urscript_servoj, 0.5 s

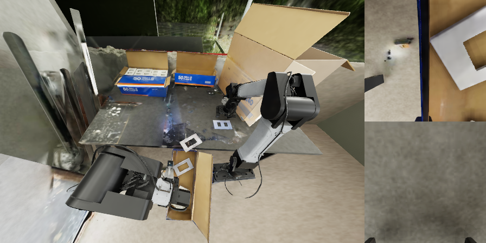R joints -8 102 61 -39 2 3, 341 -338 21, 17 -5 -98, -20 -98 2, 75. L joints -106 123 40 -12 -25 -99, 5 36 -122, 42 -5 -90, -14 -99 -1, 4. Camera -86 -3 559, 59 -8 -80, -8 -100 4
servoj([-0.1459, 1.7860, 1.0709, -0.6758, 0.0268, 0.0522]) # right
rq_move(54) # right
servoj([-1.8462, 2.1395, 0.7024, -0.2032, -0.4363, -1.7200]) # left
rq_move(245) # left

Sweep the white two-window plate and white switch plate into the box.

servoj([-0.1454, 1.7964, 1.0624, -0.6676, 0.0183, 0.0618]) # right
rq_move(52) # right
servoj([-1.8462, 2.1395, 0.7022, -0.2032, -0.4363, -1.7212]) # left
rq_move(255) # left
